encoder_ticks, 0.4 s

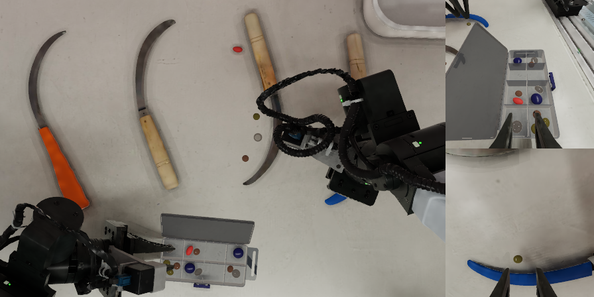R joints 19 103 64 -49 2 -49, 299 -212 34, 2 -2 -100, 92 -38 3, 26. L joints -30 92 15 27 52 46, 156 63 33, -6 -88 -47, -100 8 -3, 24. Camera 277 0 676, 7 -3 -100, 0 -100 4
2259,3218,2774,1489,2068,1490,26,1710,3092,2221,2350,2643,2570,24

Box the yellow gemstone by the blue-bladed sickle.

2248,3236,2770,1488,2049,1478,25,1707,3088,2220,2340,2635,2567,24
